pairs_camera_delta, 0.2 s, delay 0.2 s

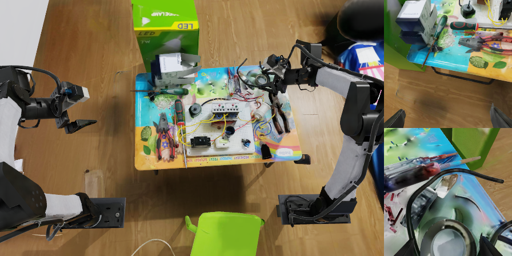R 278 -188 961, -75 -5 66, 35 -88 32, 66. L -313 -63 741, 66 -9 74, 32 93 -18, 91. Camera 854, 1 -34 -94

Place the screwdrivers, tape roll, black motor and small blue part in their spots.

R: position x=+0 y=-13 z=-24 rotation rx=+3.3 ry=+0.1 rz=+0.1 grip=-25 | L: position x=+0 y=+0 z=+0 rotation rx=-0.1 ry=+0.0 rz=+0.0 grip=+1
